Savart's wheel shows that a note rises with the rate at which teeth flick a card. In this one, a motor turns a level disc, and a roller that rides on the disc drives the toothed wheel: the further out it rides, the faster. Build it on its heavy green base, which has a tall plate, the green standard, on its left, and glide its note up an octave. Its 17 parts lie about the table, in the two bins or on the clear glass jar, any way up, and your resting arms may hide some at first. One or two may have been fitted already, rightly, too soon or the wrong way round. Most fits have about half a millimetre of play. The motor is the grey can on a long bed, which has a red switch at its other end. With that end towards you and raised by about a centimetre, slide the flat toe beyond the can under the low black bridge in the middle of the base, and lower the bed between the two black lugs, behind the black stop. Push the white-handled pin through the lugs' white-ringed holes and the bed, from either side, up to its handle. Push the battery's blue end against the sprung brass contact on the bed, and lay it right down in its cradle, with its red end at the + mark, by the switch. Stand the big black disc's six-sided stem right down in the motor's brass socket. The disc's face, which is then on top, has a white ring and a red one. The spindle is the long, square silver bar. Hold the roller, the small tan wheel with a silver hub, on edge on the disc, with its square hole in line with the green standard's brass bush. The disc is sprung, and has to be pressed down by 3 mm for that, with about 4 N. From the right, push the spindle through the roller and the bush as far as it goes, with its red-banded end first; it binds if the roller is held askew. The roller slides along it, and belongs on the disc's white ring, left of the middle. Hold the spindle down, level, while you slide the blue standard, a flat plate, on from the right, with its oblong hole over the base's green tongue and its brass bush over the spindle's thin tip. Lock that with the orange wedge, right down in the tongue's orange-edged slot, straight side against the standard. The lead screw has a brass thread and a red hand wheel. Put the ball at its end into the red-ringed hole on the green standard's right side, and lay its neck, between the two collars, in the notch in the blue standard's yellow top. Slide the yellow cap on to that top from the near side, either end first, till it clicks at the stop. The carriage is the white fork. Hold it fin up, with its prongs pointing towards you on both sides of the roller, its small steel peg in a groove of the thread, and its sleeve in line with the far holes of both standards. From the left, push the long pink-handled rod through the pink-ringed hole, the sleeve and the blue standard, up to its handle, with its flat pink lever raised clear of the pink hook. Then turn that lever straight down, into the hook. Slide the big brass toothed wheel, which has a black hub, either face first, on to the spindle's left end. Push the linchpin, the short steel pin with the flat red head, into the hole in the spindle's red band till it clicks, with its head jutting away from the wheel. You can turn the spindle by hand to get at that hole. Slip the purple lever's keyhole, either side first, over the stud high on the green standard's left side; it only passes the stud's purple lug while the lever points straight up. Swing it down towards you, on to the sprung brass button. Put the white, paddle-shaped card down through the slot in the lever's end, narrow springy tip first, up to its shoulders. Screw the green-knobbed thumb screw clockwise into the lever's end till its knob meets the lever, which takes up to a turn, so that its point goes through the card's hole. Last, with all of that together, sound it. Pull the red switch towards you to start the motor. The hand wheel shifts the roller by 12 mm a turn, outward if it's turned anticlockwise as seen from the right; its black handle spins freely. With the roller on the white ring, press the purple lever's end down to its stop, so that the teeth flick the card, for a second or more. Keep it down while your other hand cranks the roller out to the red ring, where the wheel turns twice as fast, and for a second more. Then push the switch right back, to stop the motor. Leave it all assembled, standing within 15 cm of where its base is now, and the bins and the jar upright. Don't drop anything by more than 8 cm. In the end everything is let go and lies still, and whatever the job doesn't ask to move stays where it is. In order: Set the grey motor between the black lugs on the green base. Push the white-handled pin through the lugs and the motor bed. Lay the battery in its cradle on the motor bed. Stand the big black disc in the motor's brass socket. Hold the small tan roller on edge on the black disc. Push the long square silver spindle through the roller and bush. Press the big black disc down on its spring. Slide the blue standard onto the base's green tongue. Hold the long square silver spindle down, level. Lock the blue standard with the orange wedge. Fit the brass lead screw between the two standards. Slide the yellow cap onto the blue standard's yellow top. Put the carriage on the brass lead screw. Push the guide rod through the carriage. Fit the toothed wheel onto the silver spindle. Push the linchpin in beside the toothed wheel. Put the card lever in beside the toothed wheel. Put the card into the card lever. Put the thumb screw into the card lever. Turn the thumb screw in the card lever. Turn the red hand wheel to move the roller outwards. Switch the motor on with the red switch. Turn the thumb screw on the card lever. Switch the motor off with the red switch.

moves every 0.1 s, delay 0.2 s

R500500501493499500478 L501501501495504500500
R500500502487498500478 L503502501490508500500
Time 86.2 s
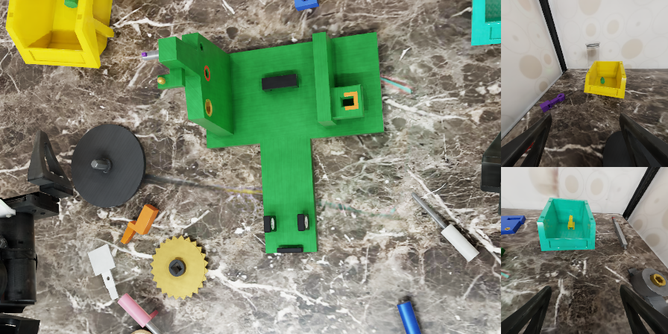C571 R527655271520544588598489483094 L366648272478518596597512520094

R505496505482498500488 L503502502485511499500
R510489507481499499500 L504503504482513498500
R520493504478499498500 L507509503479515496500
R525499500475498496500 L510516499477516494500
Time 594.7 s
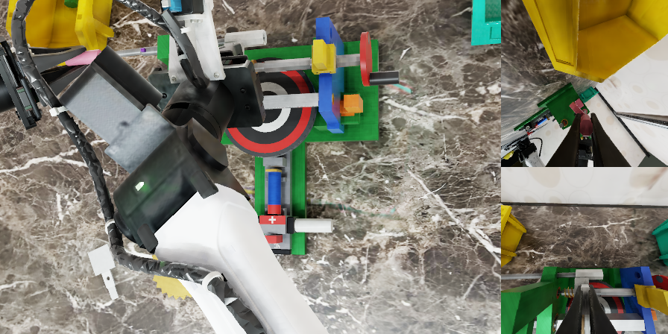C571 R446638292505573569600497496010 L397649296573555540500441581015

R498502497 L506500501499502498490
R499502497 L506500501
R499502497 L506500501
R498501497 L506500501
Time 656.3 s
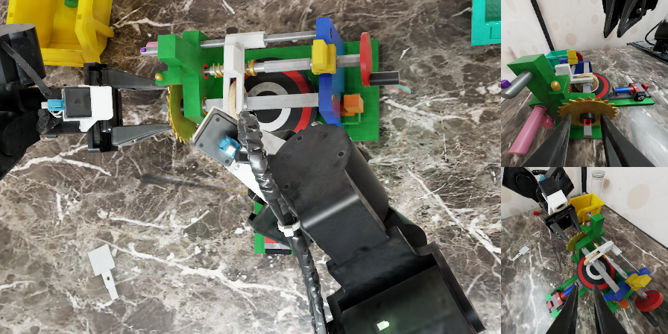C571 R458627263436558551561498579022 L428650281597525505501513401042

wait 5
L490498499
L481496498
L472493499
L465490502
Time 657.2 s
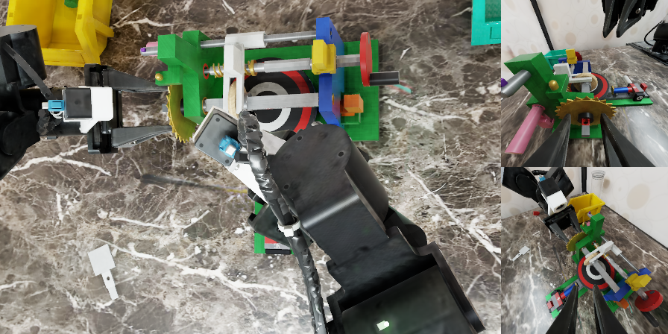C571 R458627263436558551561498579022 L428650280597526503500510401042

L466496503502493502500
L473506500499488504500
L471511498498483504500
L462504508501479506500
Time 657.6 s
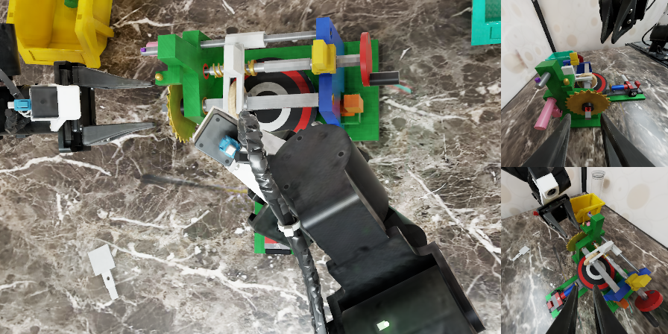C571 R458627263436558551561498579022 L420647280597526506502513401042

L451498516504476506489
L443498519504474505489
L442501513503473505493
L443502510502474504500
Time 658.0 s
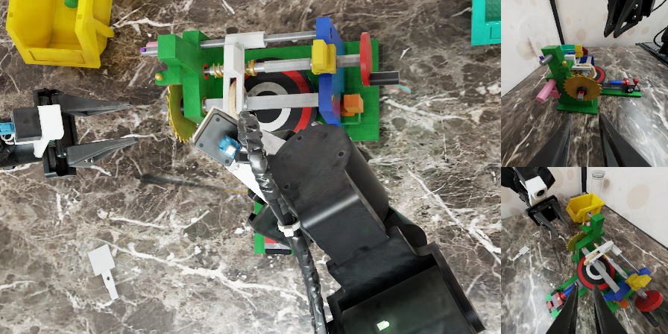C571 R458627263436558551561498579022 L409647278593528523521510403032

L458501510502480504500
L457499509502480504500
L454501506501479504500
L461503504501483503500
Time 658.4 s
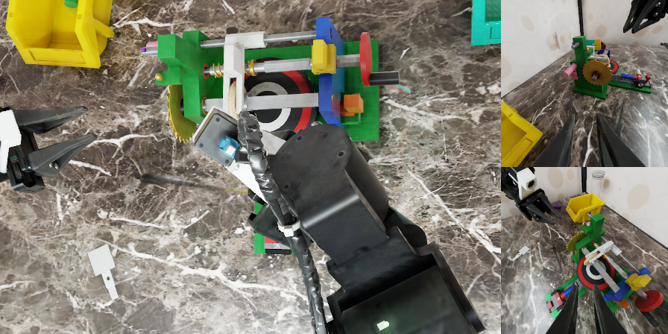C571 R458627263436558551561498579022 L398647278587530539538509408031

L455502503501480503500
L453503501500479503500
L461503500500482503500
L456502500501480503500
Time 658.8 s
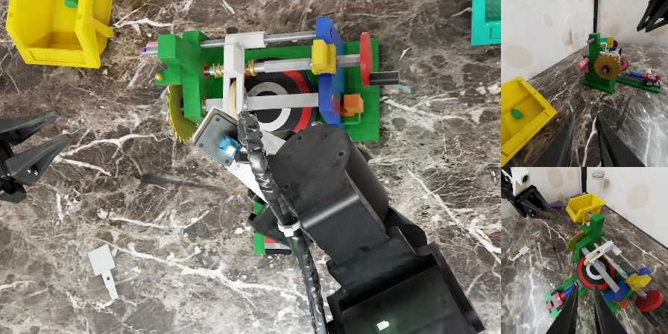C571 R458627263436558551561498579022 L387647276579531552553507416031

L454504498500479503500
L448508492499476502500
L443507492499473502500
L444508490499473502500
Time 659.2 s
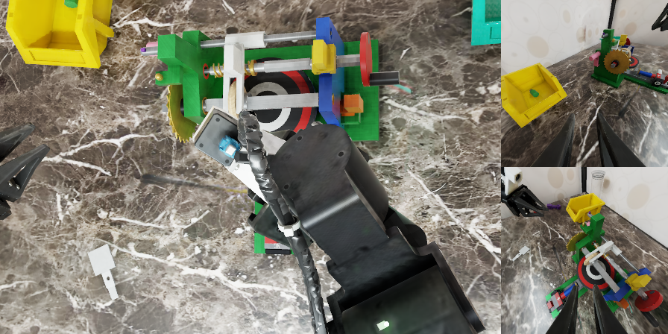C571 R458627263436558551561498579022 L376648273569532565567504426031

L446509490499473502500
L446510489499473503500
L446511488499473503500
L446513487499473503500
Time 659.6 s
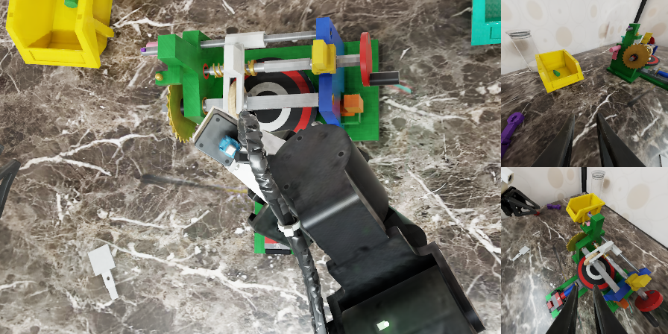C571 R458627263436558551561498579022 L364651268555533576581500441031

L445514486500473503500
L446517485500473504500
L448518486500475504500
L458515490500480504500
